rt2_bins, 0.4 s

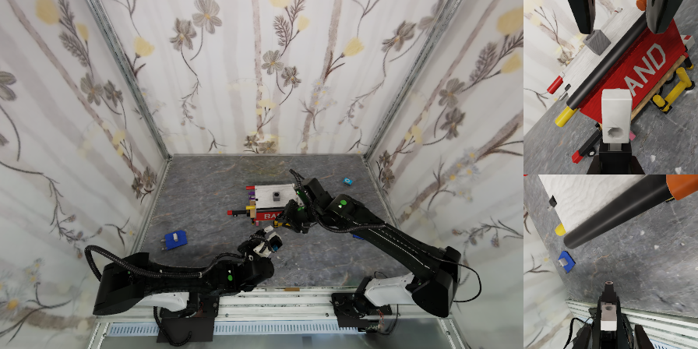R 219 -17 221, 21 59 -78, -35 -69 -63, 30. L 196 57 159, 92 -25 -29, -38 -68 -62, 19. Camera -127 63 893, 64 -2 -77, -1 -100 1

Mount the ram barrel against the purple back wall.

0 151 76 126 99 63 187 173 176 184 149 114 113 77 234
